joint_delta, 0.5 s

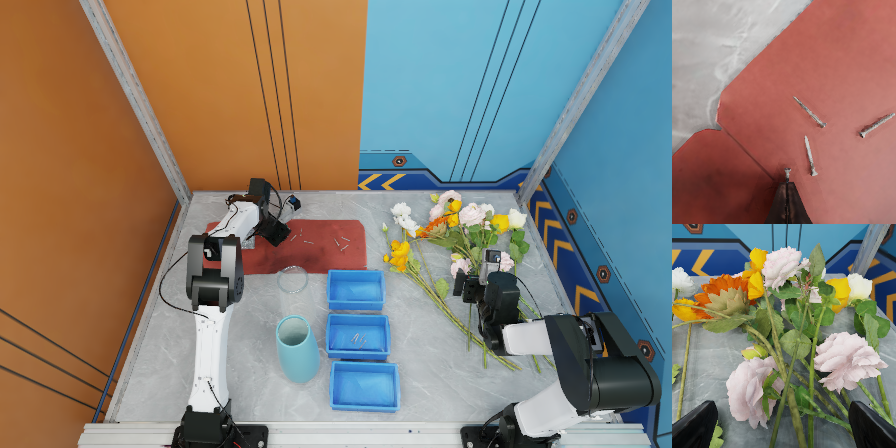R joints 3 90 20 45 11 2, 380 -314 84, 90 -14 -41, -13 -99 6, 94. L joints -4 142 117 -45 16 38, 550 224 18, 30 -29 -91, -70 -71 0, 1. Camera -121 55 900, 63 1 -77, 0 -100 -1

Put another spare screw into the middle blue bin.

L509450531411503509499
